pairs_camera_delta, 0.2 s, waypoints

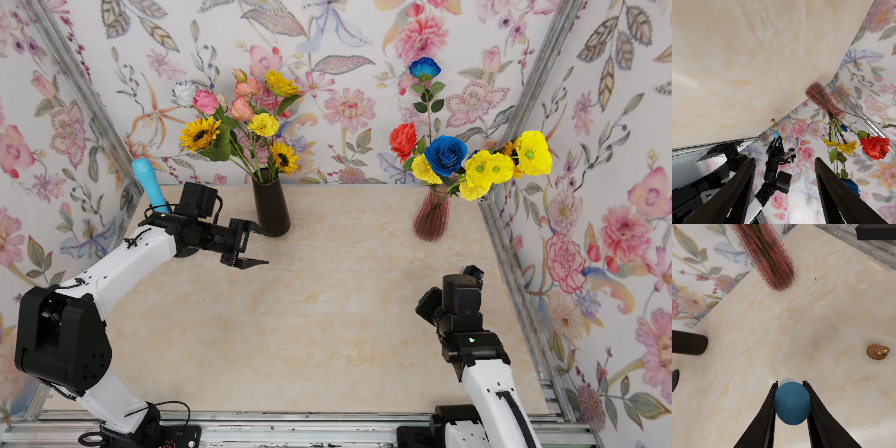R 220 170 822, 0 -14 99, 81 58 8, 29. L -161 57 839, 79 23 57, 22 -97 9, 59. Camera 870, 0 -65 -76

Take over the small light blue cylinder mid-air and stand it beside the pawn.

R: position x=+31 y=+18 z=-2 rotation rx=-4.5 ry=+8.5 rz=-7.0 grip=-28 | L: grip=+1
